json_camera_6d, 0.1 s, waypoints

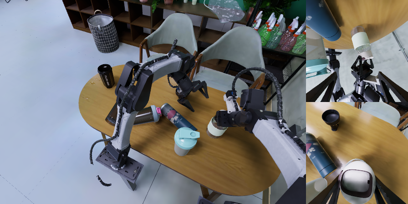R 319 73 669, -1 8 100, 100 -2 1, 66. L 210 4 671, 62 77 17, 74 -64 18, 92. Camera 714, 0 -63 -78
{"right": {"position": [0.319, 0.073, 0.669], "rotation": [-0.019, -0.996, 0.082, 1.000, -0.018, 0.011], "gripper": 0.066}, "left": {"position": [0.210, 0.004, 0.671], "rotation": [-0.244, -0.012, 0.970, 0.745, -0.643, 0.180], "gripper": 0.092}}

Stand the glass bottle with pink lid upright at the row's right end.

{"right": {"position": [0.319, 0.075, 0.674], "rotation": [-0.008, -0.996, 0.094, 1.000, -0.007, 0.007], "gripper": 0.044}, "left": {"position": [0.211, 0.004, 0.671], "rotation": [-0.249, -0.001, 0.969, 0.743, -0.642, 0.190], "gripper": 0.093}}
